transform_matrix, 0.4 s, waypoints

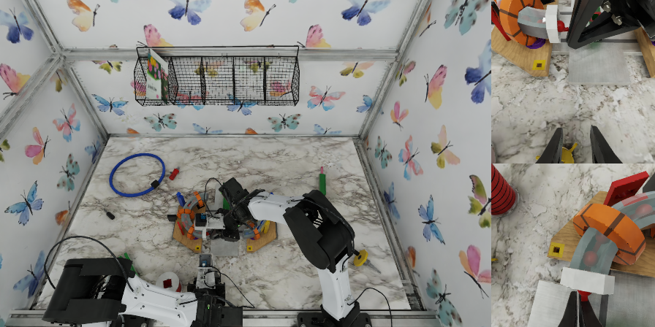R 253 45 42, -14 62 -77, 98 18 -3, 5. L 128 45 39, 78 0 -62, 0 -100 1, 29. Camera -122 -60 883, 63 0 -78, 0 -100 0
right matrix: -0.120 0.983 -0.141 0.253 0.761 0.182 0.622 0.045 0.637 -0.033 -0.770 0.042; gripper: 0.005
left matrix: 0.623 0.002 0.782 0.128 0.005 -1.000 -0.002 0.045 0.782 0.005 -0.623 0.039; gripper: 0.029

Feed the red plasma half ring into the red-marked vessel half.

right matrix: -0.026 0.999 -0.025 0.255 0.768 0.036 0.639 0.053 0.640 -0.002 -0.768 0.052; gripper: 0.004
left matrix: 0.622 -0.003 0.783 0.128 0.001 -1.000 -0.005 0.045 0.783 0.004 -0.622 0.039
